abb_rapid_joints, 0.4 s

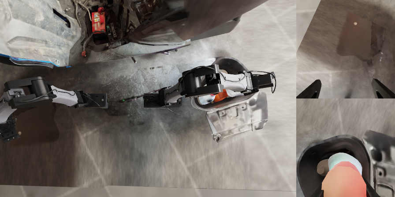R joints -83 108 68 -19 -8 -10, 83 -651 378, 20 -47 -86, -94 -34 -4, 45. L joints 115 92 67 -38 1 -1, -164 560 442, -19 40 -90, 91 42 0, 84. Camera -122 -204 1362, 13 7 -99, 1 -100 -7
T_ROB_R: MoveAbsJ [-83.1,107.9,67.7,-19.4,-7.9,-10.4], vmax, fine, tool0;
T_ROB_R: g_MoveTo 45.2;
T_ROB_L: MoveAbsJ [114.8,92.0,66.7,-37.5,0.7,-0.7], vmax, fine, tool0;
T_ROB_L: g_MoveTo 84.4;

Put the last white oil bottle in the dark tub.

T_ROB_R: MoveAbsJ [-83.1,110.7,65.8,-15.6,-8.0,-10.6], vmax, fine, tool0;
T_ROB_R: g_MoveTo 0.0;
T_ROB_L: g_MoveTo 85.3;
